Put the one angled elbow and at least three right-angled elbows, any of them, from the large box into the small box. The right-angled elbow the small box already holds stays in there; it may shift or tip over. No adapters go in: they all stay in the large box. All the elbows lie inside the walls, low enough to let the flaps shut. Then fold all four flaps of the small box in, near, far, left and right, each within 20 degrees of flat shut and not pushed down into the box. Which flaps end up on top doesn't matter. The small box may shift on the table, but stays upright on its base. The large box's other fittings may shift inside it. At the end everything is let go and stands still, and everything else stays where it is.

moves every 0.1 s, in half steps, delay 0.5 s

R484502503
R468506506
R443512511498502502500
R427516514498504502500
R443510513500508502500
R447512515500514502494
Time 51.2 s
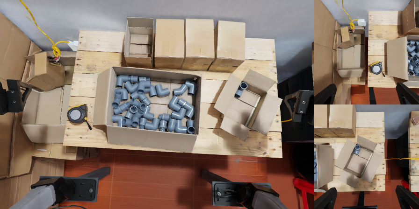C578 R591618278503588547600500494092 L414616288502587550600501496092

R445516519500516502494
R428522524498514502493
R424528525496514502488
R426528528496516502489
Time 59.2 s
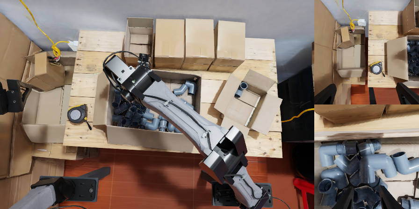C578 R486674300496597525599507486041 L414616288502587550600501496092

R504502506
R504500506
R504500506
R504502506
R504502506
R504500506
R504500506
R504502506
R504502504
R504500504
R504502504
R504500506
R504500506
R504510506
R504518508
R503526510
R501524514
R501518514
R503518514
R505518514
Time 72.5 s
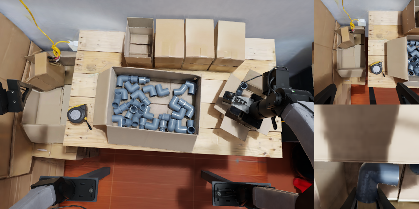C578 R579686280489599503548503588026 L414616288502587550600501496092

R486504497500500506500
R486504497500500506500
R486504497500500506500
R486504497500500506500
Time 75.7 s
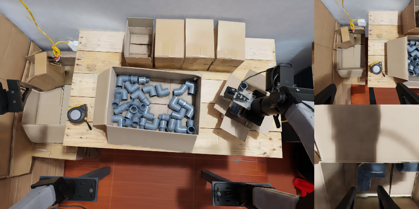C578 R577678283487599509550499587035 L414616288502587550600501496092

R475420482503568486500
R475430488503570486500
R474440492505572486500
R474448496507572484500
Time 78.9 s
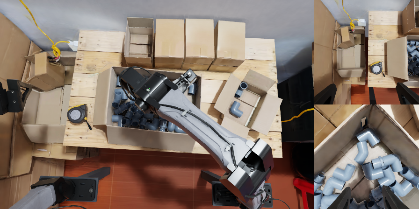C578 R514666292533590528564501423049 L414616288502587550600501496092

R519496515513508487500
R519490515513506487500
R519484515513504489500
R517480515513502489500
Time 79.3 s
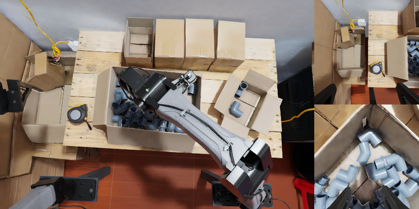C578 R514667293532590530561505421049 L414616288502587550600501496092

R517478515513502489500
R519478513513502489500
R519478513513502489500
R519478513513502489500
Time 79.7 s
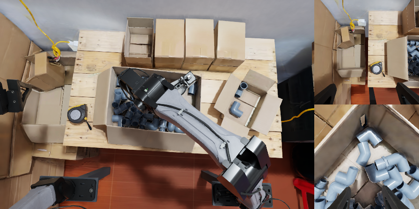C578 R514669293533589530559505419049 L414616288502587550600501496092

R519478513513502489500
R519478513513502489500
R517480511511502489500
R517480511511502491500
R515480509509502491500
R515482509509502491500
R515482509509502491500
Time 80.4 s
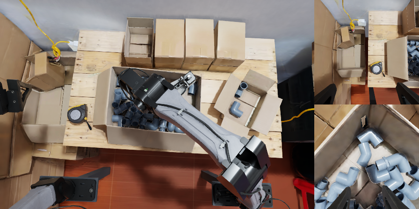C578 R514669294534589531559506419049 L414616288502587550600501496092

R515482509509500491500
R515482509509500491500
R515482509509500491500
R515482509509500491500
R515482509509500491500
R514482507506500492500
R510486503504500494500
R508488500
R506490498
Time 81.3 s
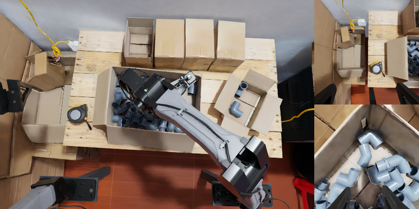C578 R514669294535588532558506419049 L414616288502587550600501496092

R506490498
R506490498
R506490498
R504490498
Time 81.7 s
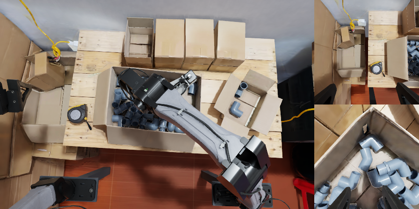C578 R515668295537586535559507419049 L414616288502587550600501496092

R504490498
R504490496
R504490496
R504492496
R504492496
R504492496
R512504503500498496500
R519518511498494496500
R525532516498490494500
R523532523500486496500
R516520531502486498500
R512508535506488502500
R506496530508490504500
R507498524506492504500
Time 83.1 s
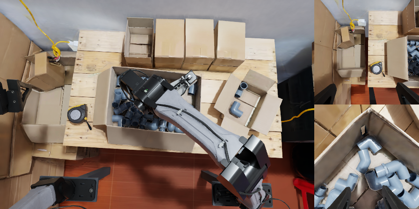C578 R517670295539585534560504420049 L414616288502587550600501496092

R505494522506494504500
R507494524506494504500
R509496525506496504500
R511498523506496504500
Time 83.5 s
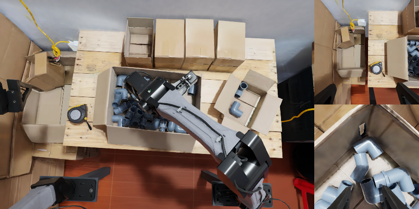C578 R520676296541585534564500423049 L414616288502587550600501496092

R509494523506496504500
R505490518506496504500
R501484518506498504500
R501484516506498504500
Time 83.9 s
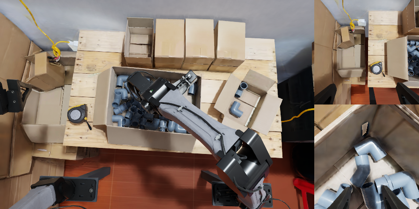C578 R520678297540585535566500425049 L414616288502587550600501496092

R503484514506498504500
R503484514506498504500
R503484514506498504500
R503482514506498504500
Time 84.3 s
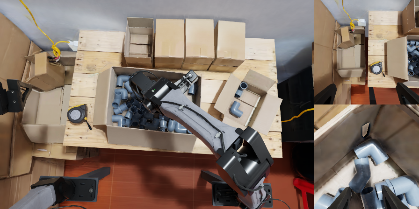C578 R521680298540585535567499425049 L414616288502587550600501496092

R503484514506498504500
R503482512506500504500
R501482510504500504500
R501482510504500504500
R501482510504500504500
R501482510504500504500
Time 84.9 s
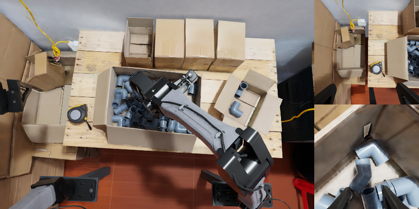C578 R521680299540584536567500426049 L414616288502587550600501496092

R501482510504500504500
R501482510504500504500
R501482510504500504500
R498484508504500504500
R496490506
R494496504
R496496504
R496496504
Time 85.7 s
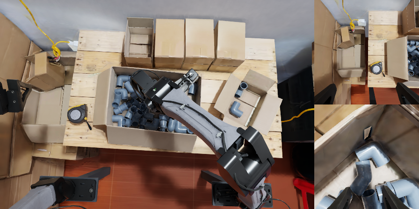C578 R522680299540584536567500426049 L414616288502587550600501496092

R496496504
R496496504
R496496504
R496496504
R496496502
R496498502
R496498502
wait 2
R502508506
R507516510
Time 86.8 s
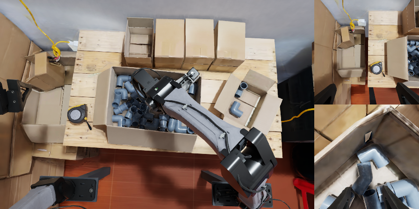C578 R522678300539584537567502426049 L414616288502587550600501496092

R511524513
R513530511
R512530503
R508530500
R508532498
R510534499
R512536499
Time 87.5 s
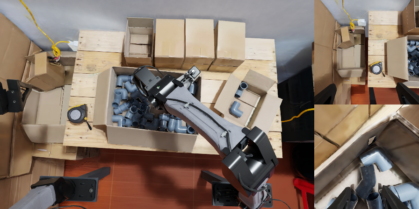C578 R522679302538584538567504426049 L414616288502587550600501496092

R512538499
R512536497494498496500
R510534495494498496500
R506530492494498496500
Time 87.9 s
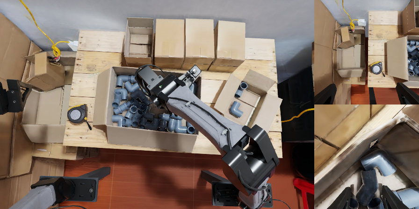C578 R523680303537584539567505426049 L414616288502587550600501496092

R504528492494500498500
R506526492494500496500
R507526490494500496500
R507526490494500496500
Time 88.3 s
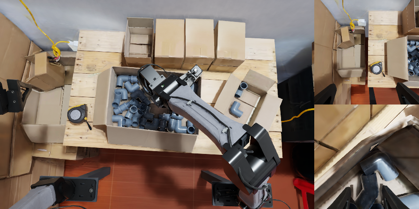C578 R524682304537584539567506426049 L414616288502587550600501496092

R507526490494500496500
R507526490494500496500
R507526490494500496500
R506524492494500496500
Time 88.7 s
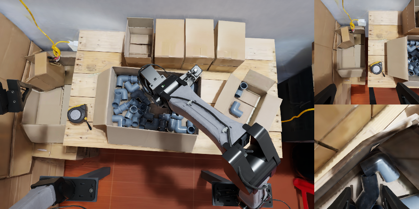C578 R524682305537584540567506426049 L414616288502587550600501496092

R504520494
R502518496
R502518496
R502518496
R502518496
R502518496
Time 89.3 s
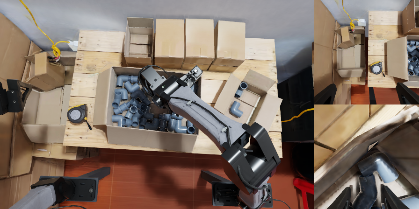C578 R525683304537584539567505426050 L414616288502587550600501496092

R502518496
R502516496
R502510496
R500506496
R500504496
R500506496
R500506498
R500506496
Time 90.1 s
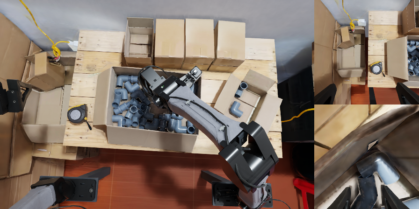C578 R525684304538584538567504426050 L414616288502587550600501496092

R500506496
R500504496
R500504496
R500506496
R500504496
R500504496498500500494
R500504498498500500494
R500504496498500500488
R500504498498500500488
R500504498498500500488
R500502498498500500488
R500502498498500500488
R498502500500500502488
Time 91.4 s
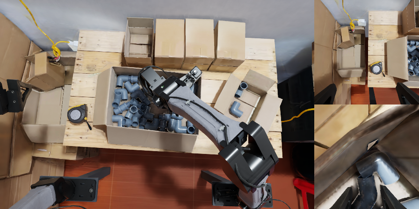C578 R525685304538584538567503426043 L414616288502587550600501496092

R498502500500500502488
R498502500500500502494
R498502500500500502494
R498502500500500502494
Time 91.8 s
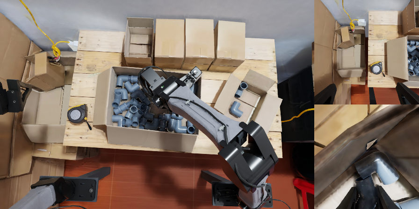C578 R525685304538584538567503426033 L414616288502587550600501496092

R498502500500500502504
hold
hold
R494462498502500504500
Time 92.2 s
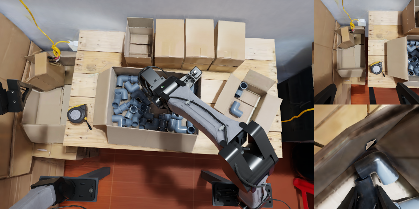C578 R525685304539584538567502426032 L414616288502587550600501496092

R492422494506500506500
R491394485504496506500
R489366477500492506500
R500342470492478506500
R508332462486464501500
R527348452478454499500
R541368448472448494500
R543402451472454494500
R544424461476460495500
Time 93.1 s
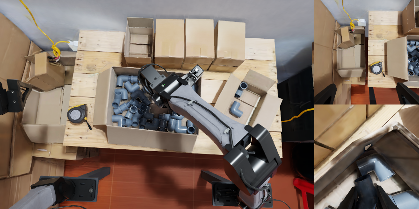C578 R525678303537585537568502427032 L414616288502587550600501496092

R538438464480464497500
R534442464482466499500
R546438463480460499500
R559436459478452499500
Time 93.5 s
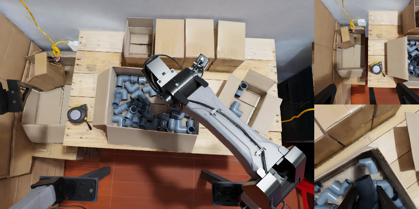C578 R527660299529588537581497442032 L414616288502587550600501496092

R567438458476446499500
R567440458476442501500
R563448458476438501500
R561454460478436503500
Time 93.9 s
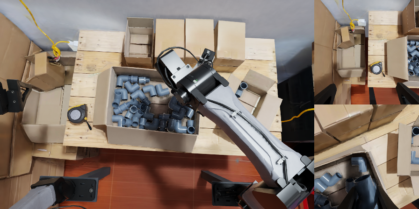C578 R532655297526591533589491456032 L414616288502587550600501496092

R559460459478436505500
R556462461480434505500
R554466461482434507500
R552470461483432509500
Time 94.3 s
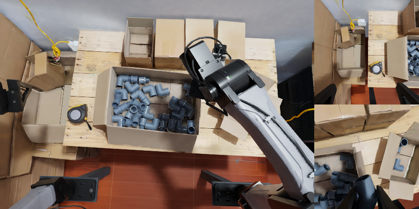C578 R542649295520594529597487478032 L414616288502587550600501496092

R550474461485432509500
R548476463489430511500
R546484465491430513500
R546488467491430513500
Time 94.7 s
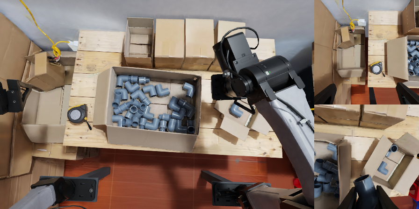C578 R554646294513596523599486505032 L414616288502587550600501496092

R545502477493428516500
R543514487495428516500
R537532488495430518500
R528542494497434518500
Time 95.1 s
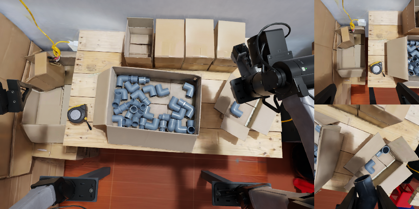C578 R566647292506598518594489532032 L414616288502587550600501496092

R512538499499444518500
R502534506505454516500
R493524512509462517500
R491522511509468515500
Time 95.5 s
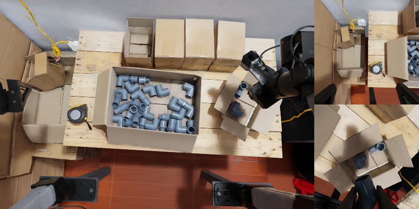C578 R577650290497599512582495557032 L414616288502587550600501496092

R493518512507474514500
R491514509507478512500
R489510509507484512500
R486506507507486512500
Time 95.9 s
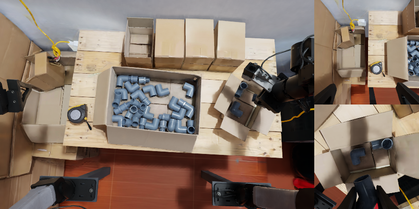C578 R583659288490599505566502575032 L414616288502587550600501496092

R485506509507488512500
R485506509505490510500
R486506507505492510500
R486500507505494510500
